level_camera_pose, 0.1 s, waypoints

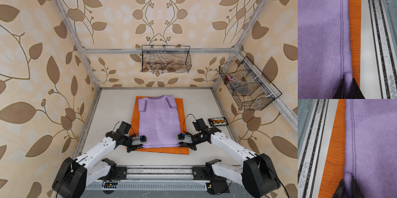R 200 817 273, -70 71 -6, -2 6 100, 12. L -56 818 265, 70 71 -3, 1 -6 -100, 12. Camera 913, -1 78 63, 100 1 0
R550704318430571494498506600012 L486704316570571497501494400012

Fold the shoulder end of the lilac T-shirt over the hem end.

R550704318430571494497506600000 L486704316570571496501494400000
